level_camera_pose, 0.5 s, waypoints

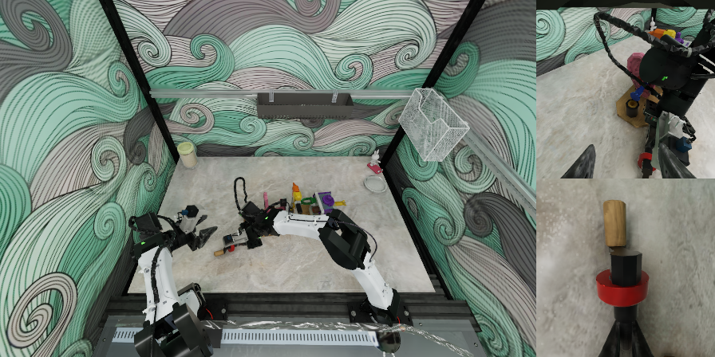R -112 841 374, -57 82 -2, -36 -23 90, 11. L -202 667 366, 67 36 65, 70 0 -72, 59. Camera 861, 0 76 65, 100 0 0
R472710344443582498464477590011 L449667342567536565570500428059

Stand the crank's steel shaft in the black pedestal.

R474695346443582500465475590000 L451664343567543561566506425060
